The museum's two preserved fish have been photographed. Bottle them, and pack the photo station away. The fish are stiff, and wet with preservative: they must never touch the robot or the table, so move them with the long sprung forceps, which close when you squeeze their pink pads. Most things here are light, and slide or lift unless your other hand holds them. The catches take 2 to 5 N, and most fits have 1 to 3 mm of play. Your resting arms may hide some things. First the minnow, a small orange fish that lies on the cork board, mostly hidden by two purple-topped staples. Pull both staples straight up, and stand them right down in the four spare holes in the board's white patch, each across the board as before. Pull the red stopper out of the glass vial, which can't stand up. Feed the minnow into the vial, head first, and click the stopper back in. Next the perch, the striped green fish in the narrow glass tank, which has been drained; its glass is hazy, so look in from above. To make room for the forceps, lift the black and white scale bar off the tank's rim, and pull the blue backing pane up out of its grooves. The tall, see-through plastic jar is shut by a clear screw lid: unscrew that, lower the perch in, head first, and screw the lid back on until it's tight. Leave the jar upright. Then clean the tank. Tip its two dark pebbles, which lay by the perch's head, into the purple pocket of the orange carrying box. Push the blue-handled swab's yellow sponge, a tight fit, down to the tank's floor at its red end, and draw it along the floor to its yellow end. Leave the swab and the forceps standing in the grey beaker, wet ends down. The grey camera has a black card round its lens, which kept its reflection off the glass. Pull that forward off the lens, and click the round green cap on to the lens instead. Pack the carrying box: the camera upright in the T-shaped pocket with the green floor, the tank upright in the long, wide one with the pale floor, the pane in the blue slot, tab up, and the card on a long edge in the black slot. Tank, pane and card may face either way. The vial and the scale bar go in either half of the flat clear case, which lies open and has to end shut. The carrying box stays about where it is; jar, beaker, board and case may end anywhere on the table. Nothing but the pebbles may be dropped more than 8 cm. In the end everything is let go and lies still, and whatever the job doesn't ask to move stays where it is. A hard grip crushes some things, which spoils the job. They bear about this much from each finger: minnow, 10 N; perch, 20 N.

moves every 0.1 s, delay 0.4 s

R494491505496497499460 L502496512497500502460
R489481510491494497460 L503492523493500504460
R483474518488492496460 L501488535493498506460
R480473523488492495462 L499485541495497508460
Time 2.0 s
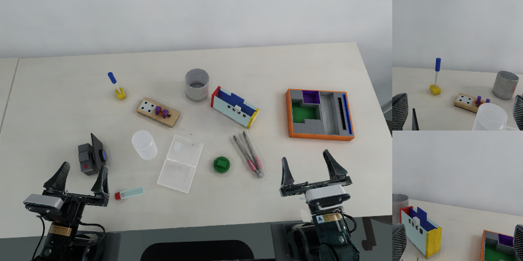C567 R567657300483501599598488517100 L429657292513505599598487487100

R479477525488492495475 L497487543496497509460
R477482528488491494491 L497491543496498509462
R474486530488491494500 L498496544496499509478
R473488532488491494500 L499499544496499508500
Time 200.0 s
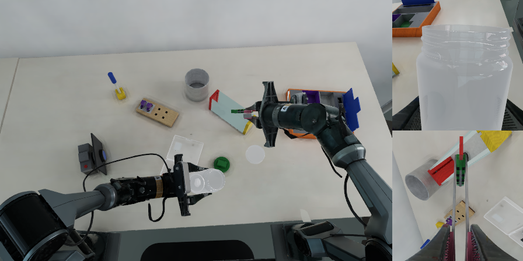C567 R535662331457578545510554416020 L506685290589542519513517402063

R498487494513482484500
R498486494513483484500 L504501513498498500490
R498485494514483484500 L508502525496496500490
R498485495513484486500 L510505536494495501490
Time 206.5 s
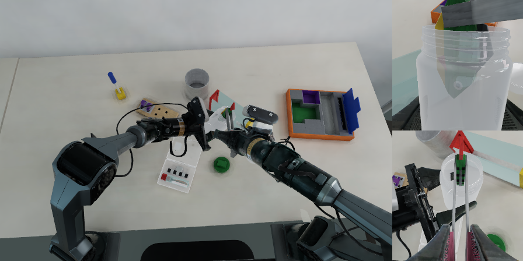C567 R523666318471576558590543489019 L516692337584546528530503405063

R500500500500500500508
hold
hold
hold
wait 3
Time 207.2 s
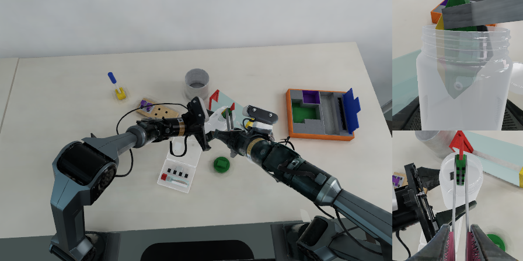C567 R523666318471576558590542489020 L516692337584546528530503405063

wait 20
R500500500500500500505
hold
hold
hold
hold
hold
hold
hold
hold
R500500500500500500509
hold
hold
hold
hold
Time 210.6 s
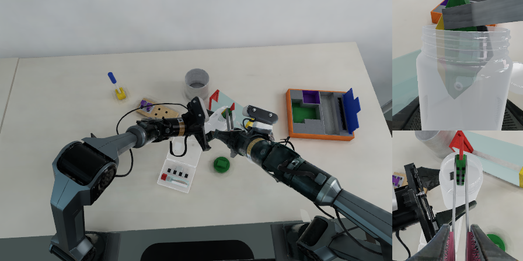C567 R523666318471576558590542489020 L516692337584546528530503405063

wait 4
R500499496
R500498492
R501496488
R502494487
R502492487
R502493488
R502494492
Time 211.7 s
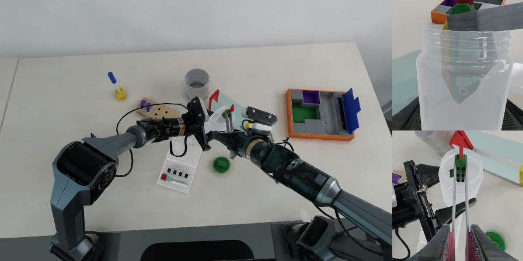C567 R523667317471577557590542489020 L516692337584546528530503405063

R502494492
R502494492
R502494492
R502494492
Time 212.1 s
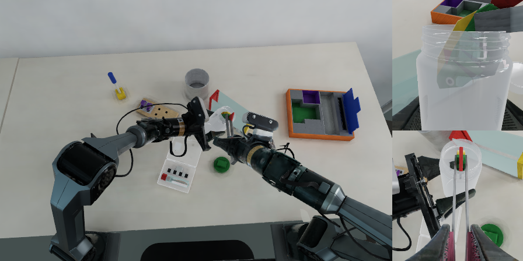C567 R523666313471577557590542489020 L516692337584546528530503405063

R502494491
R502494492
R503495495
R503496497
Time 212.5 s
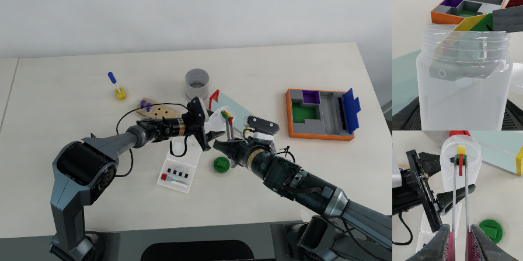C567 R523665310471577557590542489020 L516692337584546528530503405063

R503496499
R503497499
R503496499
R503496499
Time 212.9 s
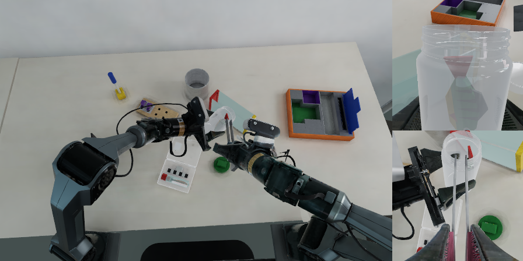C567 R522664308471577557590542489020 L516692337584546528530503405063

R502497500
hold
hold
hold
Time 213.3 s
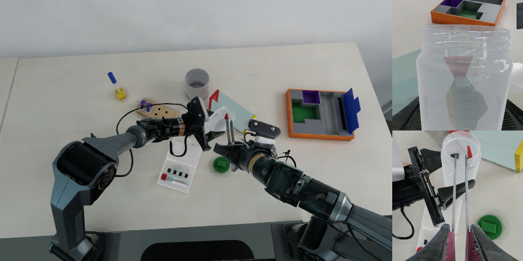C567 R523664308471576558590542489020 L516692337584546528530503405063

R503491497499500500505
R506482493
R500475505495507502490
R492472518492513505495
R487476529489517507500
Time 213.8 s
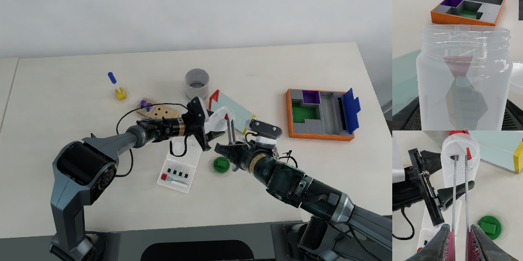C567 R523663308472576558590542489019 L516692337584546528530503405063

R488483534487518507500
R491490535485518509500 L498499502505500499490
R493493536485518511506 L497499503510501497490
R493496537486516514500 L495500504516501496490
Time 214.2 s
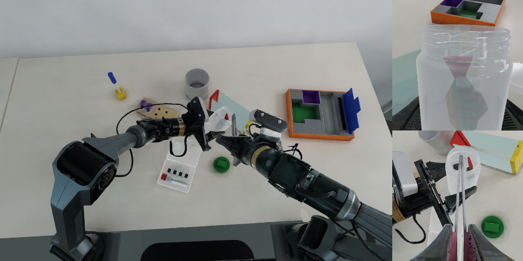C567 R523654310474578557587544479016 L516692337584546528530503405063

R493497537487514515500 L494500505520502494490
R492499537488513517500 L493499506522501495490
R492500537488512518500 L493497506523500495490
R491501537489512520500 L495496504516499496490
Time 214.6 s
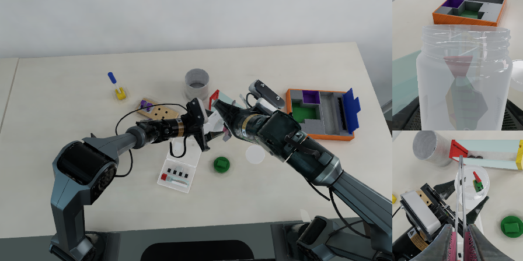C567 R520650322478584550576547455016 L515692338584544531530509405063

R491501537490511520500 L498495502509499497490
R490502537491512521500 L500496501503500498490
R489502537492512522500 L501497500
R489502538493512522500 L501497500
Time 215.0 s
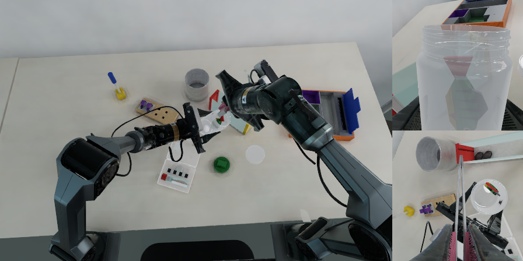C567 R518649334471585543558552437016 L512693339586534538529529409063

R488501538493513523500 L501497500
R488502538493514523500 L501497500
R489503538493514523500 L501498499
R489505537493515522500
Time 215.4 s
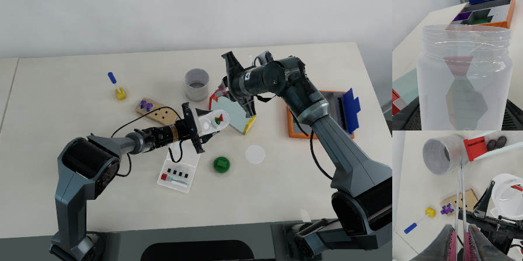C567 R516651345459583537537553424016 L512693340586531540530533411063

R489506537493515522500
R488507536492515521500
R488509535491516521500
R489510532491515520500
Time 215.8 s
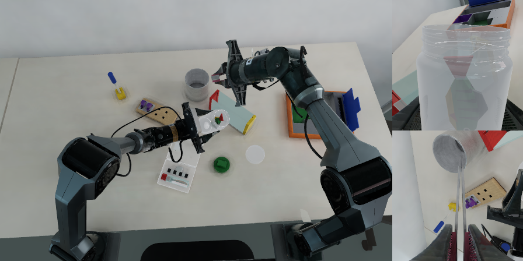C567 R512653355446576536514550415016 L512692340586530540530533411063

R490511529491514518500
R492509524493512515500
R493507520494510512500
R495506516496508509500
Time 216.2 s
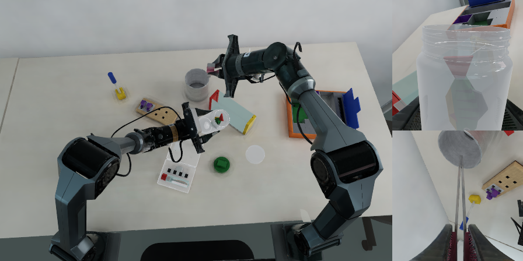C567 R508657364438569537491541409016 L512692340586530540530533411063

R496505514496507508500
R496505512497506507500
R496505512497506506500
R496505511497506506500
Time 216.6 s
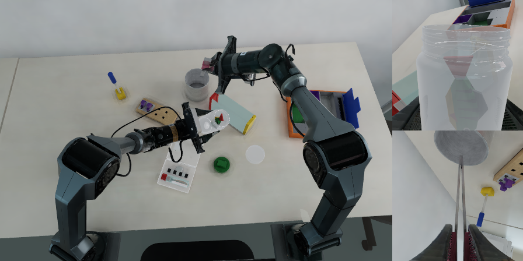C567 R505662370433564538476530408016 L512692340586530540530533411063

R496505511497505506500
R497503510498505506500
R498501508499504504500
R499499507500503503500
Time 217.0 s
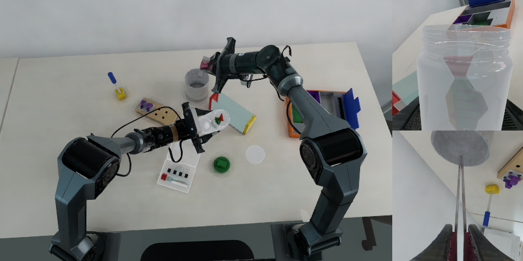C567 R504664372432562539471526408016 L512692340586530540530533411063

R500499506500502502500
R499499505500502502500
R499499505500502502500
R500499505
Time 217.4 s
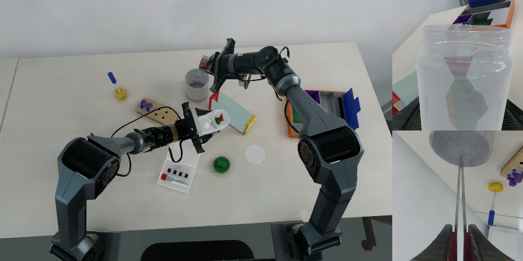C567 R503665373431561539467522408016 L512692340586530540530533411063

R500499503
R500499502
hold
hold
hold
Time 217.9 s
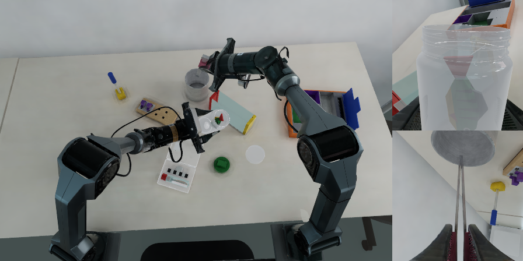C567 R503666374431560540466522409016 L512692340586530540530533411063

hold
R500508502498500500500
R500516504497500499500
R499524505495499498500
R498528505493499498500
R499531505492499497500
R500532504491498497500
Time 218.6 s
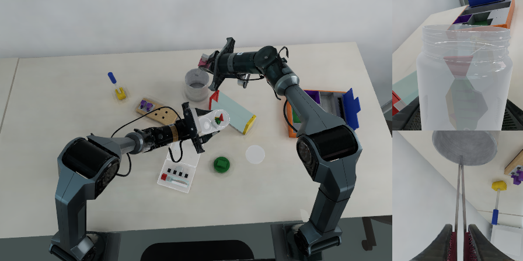C567 R502666375431560540465522409016 L512692340586530540530533411063

R503530503490498498500
R506527501491498498500
R506519499493498499500
R506515499495498499500
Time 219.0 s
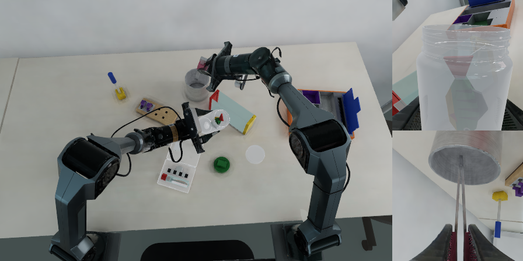C567 R501675378432564537465516408016 L512692340586530540530533411063

R505513499495498499500
R505512498495498499500
R504508497496498499500
R505507496497498500500
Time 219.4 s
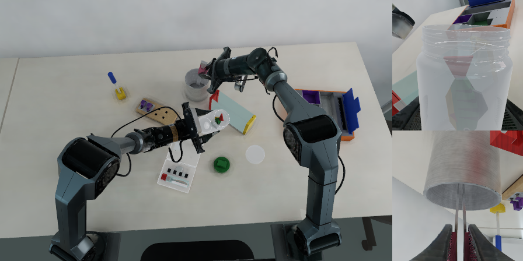C567 R502683379433567531465508407016 L512692340586530540530533411063

R506507497498498501500
R505506497
R505507496498498501500
R505509495497498501500
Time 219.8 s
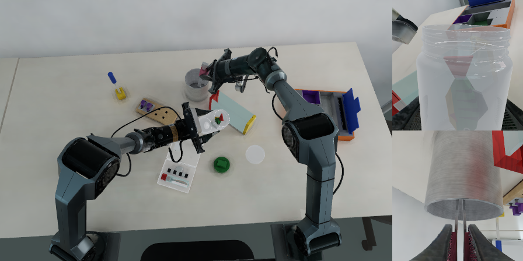C567 R503686380433568528466505406016 L512692340586530540530533411063

R504509494497497501500
R503508494497497501500
R502506493498498500500
R501504494
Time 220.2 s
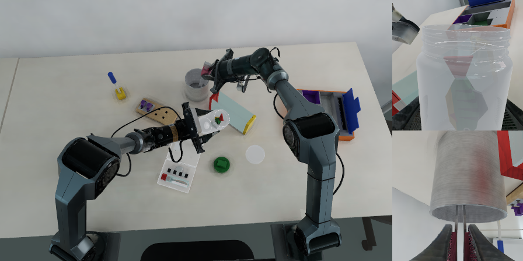C567 R505687380432568528465504406016 L512692340586530540530533411063

R500503494
R500501495499498500526
R500501496499498500526
R500500497499499500514
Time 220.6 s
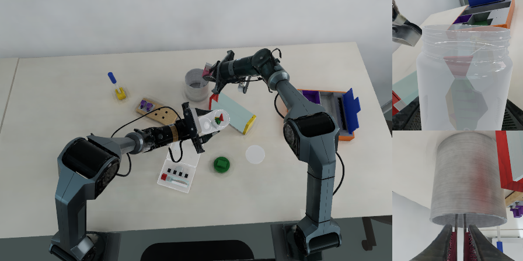C567 R506689380431568527466502406016 L512692340586530540530533411063

R500500498
hold
hold
hold
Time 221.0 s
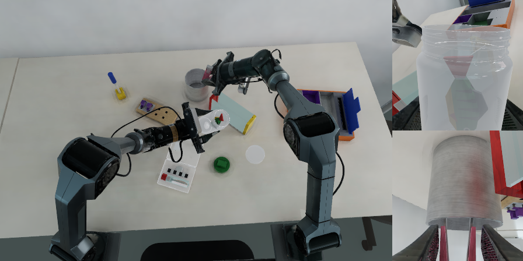C567 R506689379431568525467502406040 L512692340586530540530533411063

hold
hold
hold
R507494497
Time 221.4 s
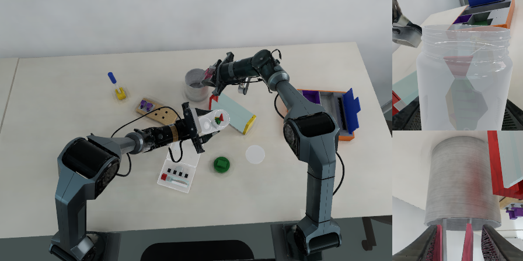C567 R506689379431568525467501406041 L512692340586530540530533411063

R514490494
R522484491
R528479490
R531478486502498498500
R533478482503496495500
R525485485502496495500
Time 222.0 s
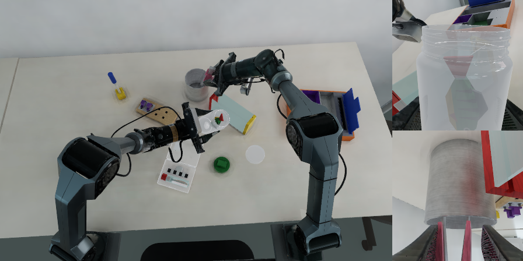C567 R508688377431568524467500406041 L512692340586530540530533411063

R518493481504492490540
R514500475505488486540
R513503470506485482532
R511503468507483481512
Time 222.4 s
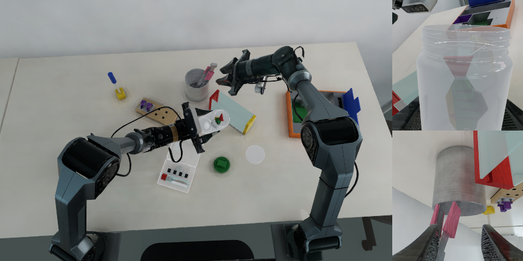C567 R519680374432569525468502405041 L512692340586530540530533411063

R510503467507482481500
R509503467507482481500
R510504466506482482500
R511505466506481482500
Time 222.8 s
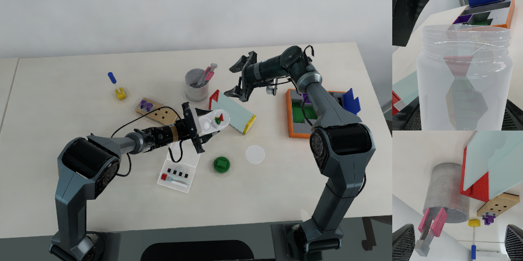C567 R525679366439577521479511403085 L512692340586530540530533411063

R512506467505480482500
R512508467505480483500
R513509467505479483500
R513511467504479483500
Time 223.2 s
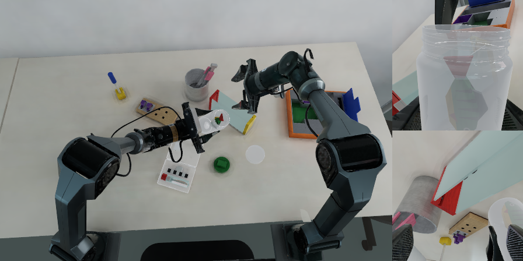C567 R529679355451586517501520402087 L512692340586530540530533411063

R514513469504479484500
R515514469503478484500
R516517471503478485500
R516518472502477485500
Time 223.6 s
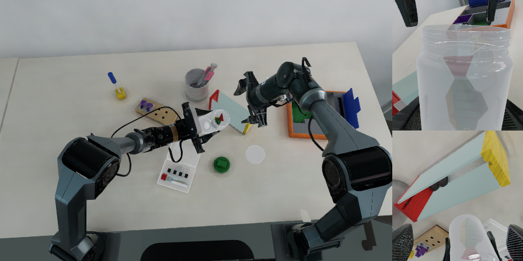C567 R533681344464593512525522406087 L512692340586530540530533411063

R516520474502477486500
R516521476502477486500
R515523478502477487500
R514523482501479489500
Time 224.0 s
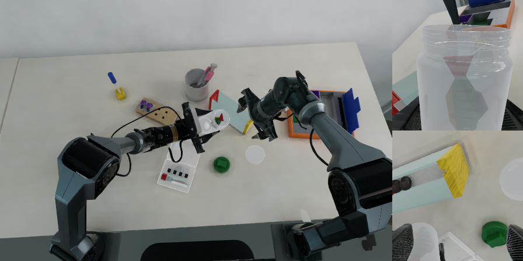C567 R539685332477597506549517415087 L512692340586530540530533411063

R511519488501483492500
R507517494502487494500
R504516497502490496500
R503515499502491496500
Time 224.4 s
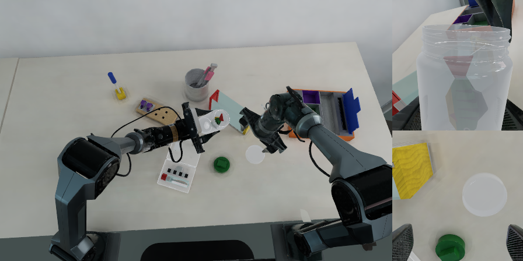C567 R545692322490600501570508429087 L512692340586530540530533411063

R502514500501493497500
R502513500501494497500
R501513500500494498500
R501513500500494498500
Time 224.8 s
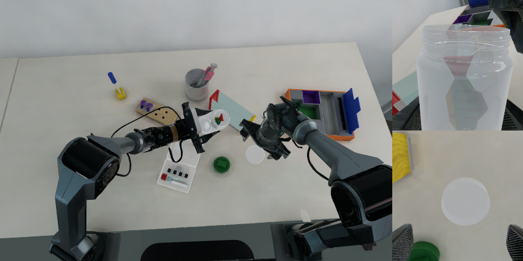C567 R547697318496600500578503438087 L512692340586530540530533411063

R501513500500494498500
R501513500500494497500
R501510501500495498500
R500508502501496498500
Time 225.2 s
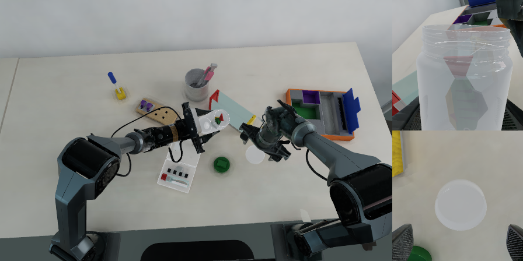C567 R548700318498600500581502441087 L512692340586530540530533411063

R500506502501497499500
R499505502
R499505502
R499505502
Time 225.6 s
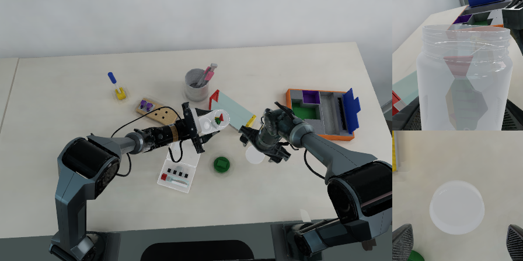C567 R549702317499600499583500444087 L512692340586530540530533411063

R500504502
R500502501
hold
hold
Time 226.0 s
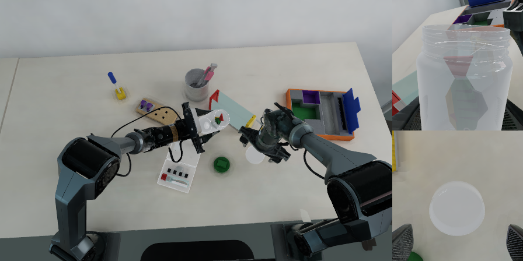C567 R549703317499600500583501444087 L512692340586530540530533411063

hold
R500508501
R501515502
R501515502
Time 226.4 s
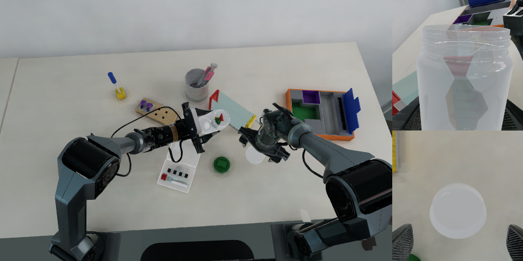C567 R549703317500600500584500446087 L512692340586530540530533411063

R501513502
R501511502
R501510501
R501508500
R500507500
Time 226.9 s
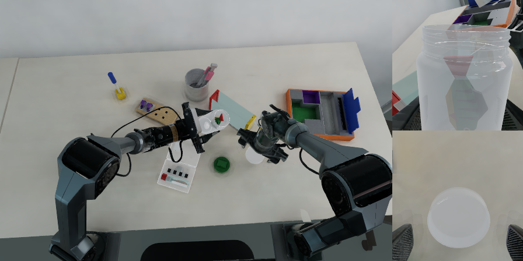C567 R549708318500600500584500446087 L512692340586530540530533411063

R500507500
R501508500
R501508500
R501505500
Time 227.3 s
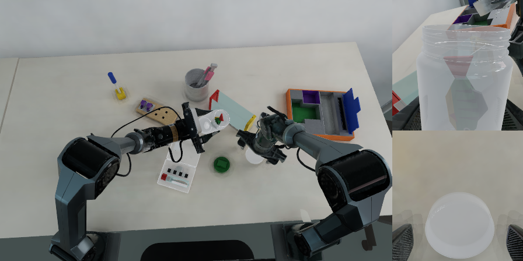C567 R549711318500600500584500446087 L512692340586530540530533411063

R501502500
R501501500
hold
R500500500500500500460
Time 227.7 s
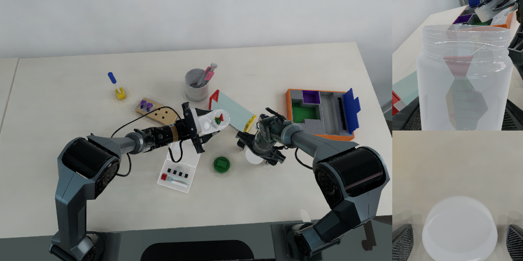C567 R549713318500600500584500446087 L512692340586530540530533411063

R500500500500500500460
R500500500500500500460
R500500500500500500460
R500500500500500500460
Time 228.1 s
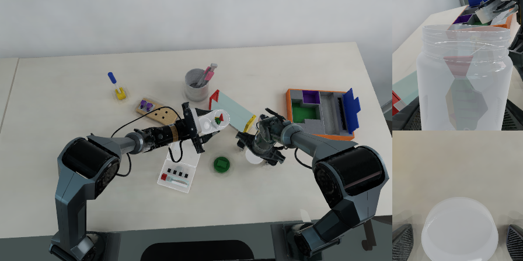C567 R549714318500600501584500446080 L512692340586530540530533411063

R500500500500500500460
hold
hold
hold
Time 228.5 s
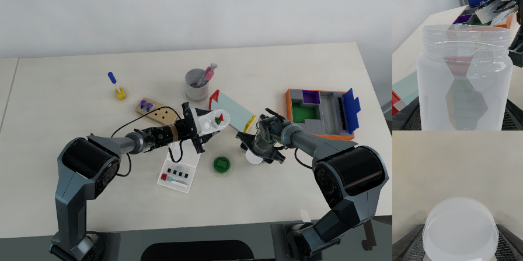C567 R549714318500600501584500446062 L512692340586530540530533411063

hold
R500490500
R500480500
R496469503502494502490
R491462508504487503490
R487462511506482504490
R486464512506479505490
R485466511507478505490
R485466511507477505490
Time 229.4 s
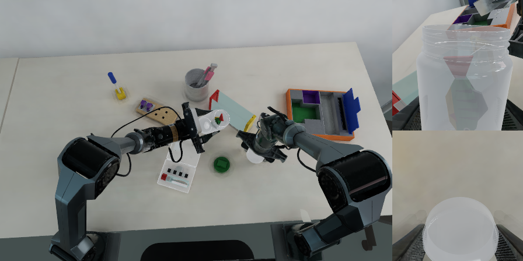C567 R549709318500600501586501450062 L512692340586530540530533411063

R485467511508477504490
R485467510508477504490
R485468510508477503490
R485469509509477503490
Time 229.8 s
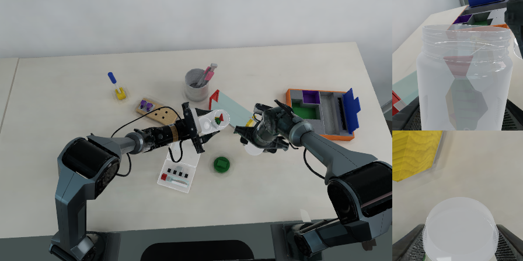C567 R545699322494600506595507470062 L512692340586530540530533411063

R484470509509477503490
R484470509509477503490
R483470509509477503490
R483470508509477504490
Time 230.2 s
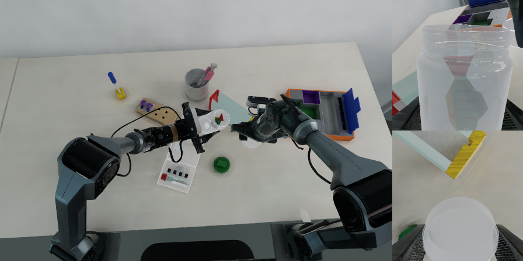C567 R541691325488599511599512496062 L512692340586530540530533411063

R482471507510477504490
R482471507510477504490
R481472507510478504490
R480472506510477504490
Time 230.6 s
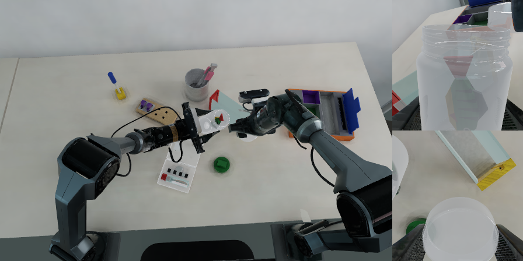C567 R537684328482597516596514522062 L512692340586530540530533411063

R478473505510477504490
R477474505510477504490
R476477505510478505490
R476480504509479505490
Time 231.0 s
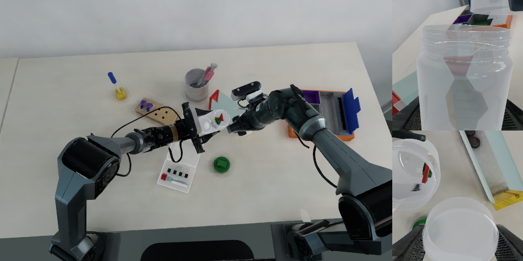C567 R532678330474595519587514547062 L512692340586530540530533411063

R480485502506485504490
R483492503504490503490
R486499503502493503490
R487501503502495502490
